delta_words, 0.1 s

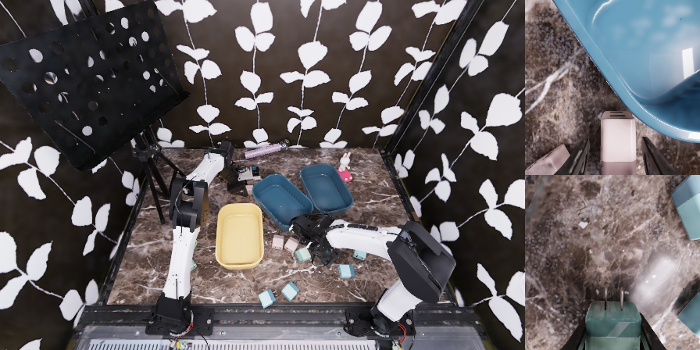R 230 851 340, 29 93 20, 62 -2 -79, 41. L -70 842 617, 49 87 4, 8 -1 -100, 51. Camera 867, 0 77 64, 100 -1 0

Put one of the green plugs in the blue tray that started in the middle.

R left 8 up 54 near 4 tipnear 2 ccw 6 tipright 1 close 41 L right 1 near 2 tipaway 0
